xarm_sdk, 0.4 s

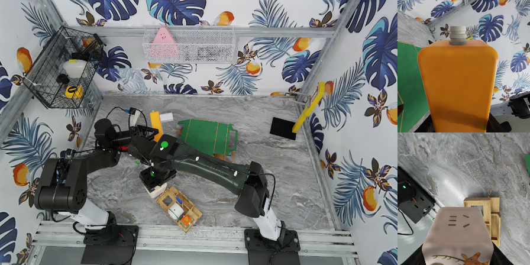R 146 125 192, -5 29 -96, 66 -71 -25, 58. L 339 144 224, 25 -97 -1, -43 -12 90, 49. Camera -116 -43 903, 56 3 -83, 3 -100 -1
right.set_servo_cartesian([146.4, 124.5, 191.6, -165.5, -9.0, 40.4])
right.set_gripper_position(537)
left.set_servo_cartesian([338.8, 144.4, 223.9, 90.7, -26.3, 13.9])
left.set_gripper_position(449)

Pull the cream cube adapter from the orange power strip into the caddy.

right.set_servo_cartesian([131.4, 104.4, 115.6, -180.6, 1.5, 49.2])
right.set_gripper_position(429)
left.set_servo_cartesian([344.8, 144.4, 225.2, 90.9, -26.6, 14.5])
left.set_gripper_position(350)
